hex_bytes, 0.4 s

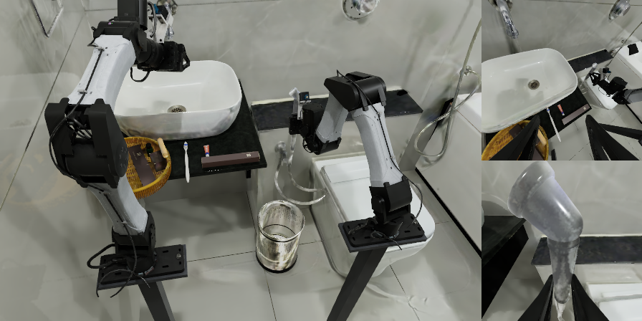R 208 755 1011, -14 26 95, 99 -1 15, 26. L -171 434 809, 34 61 72, 94 -16 -31, 67. Camera 773, 0 70 72, 100 0 0

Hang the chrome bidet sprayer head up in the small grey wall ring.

5B77FC9068087FB80EFFF800800800800800800482
